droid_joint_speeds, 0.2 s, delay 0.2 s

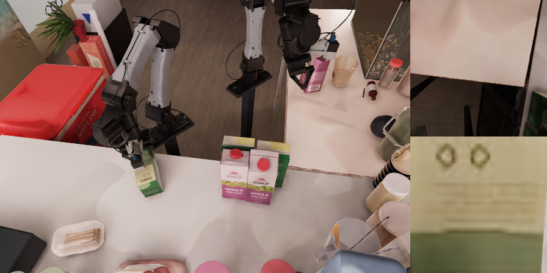R joints -64 63 38 -57 -11 -42, 108 -367 77, 23 -3 -97, -36 -93 -6, 55. L joints -23 87 92 -81 -15 -71, 293 144 245, 31 15 -94, 75 -65 14, 92. Camera 667 -466 781, -54 34 -77, 61 79 -8

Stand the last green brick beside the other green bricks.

[0.03, 0.01, 0.01, -0.07, -0.05, 0.23, 0.86, 0.19, -0.25, -0.20, 0.04, -0.05, 0.15, 0.00]
